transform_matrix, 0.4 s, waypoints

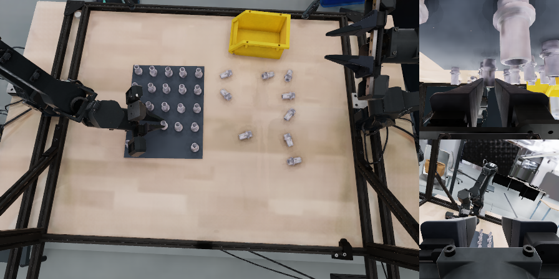R 6 -213 358, 2 100 -8, 94 1 35, 35. L -48 142 46, 14 -79 -59, 99 17 0, 15. Camera -296 -3 768, 28 0 -96, 4 -100 1
right matrix: -0.351 0.936 0.018 0.006 0.077 0.009 0.997 -0.213 0.933 0.351 -0.076 0.358; gripper: 0.035
left matrix: -0.099 0.985 0.138 -0.048 0.584 0.170 -0.794 0.142 -0.806 0.002 -0.592 0.046; gripper: 0.015

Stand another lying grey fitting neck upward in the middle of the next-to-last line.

right matrix: -0.348 0.937 0.015 0.005 0.092 0.019 0.996 -0.209 0.933 0.348 -0.092 0.353
left matrix: -0.099 0.986 0.137 -0.048 0.581 0.169 -0.796 0.142 -0.808 0.001 -0.590 0.045; gripper: 0.035
